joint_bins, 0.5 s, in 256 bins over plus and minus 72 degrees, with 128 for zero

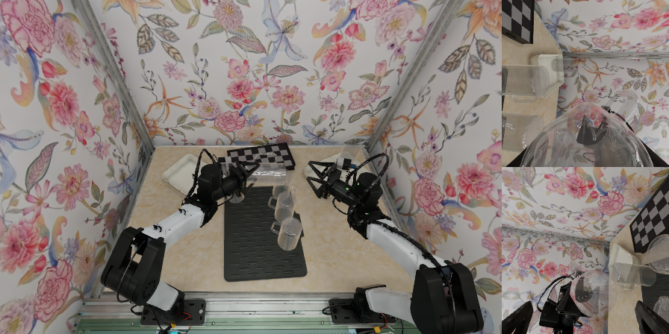R joints 8 72 39 30 -38 79, 366 -148 282, 69 72 -4, 9 -15 -99, 92. L joints -24 88 51 29 30 -86, 384 40 259, 58 -80 -12, 7 -10 99, 71. Camera -121 59 901, 64 -1 -77, -1 -100 0

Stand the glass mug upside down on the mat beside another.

113 144 151 97 144 77 254 130 124 143 70 121 182 85
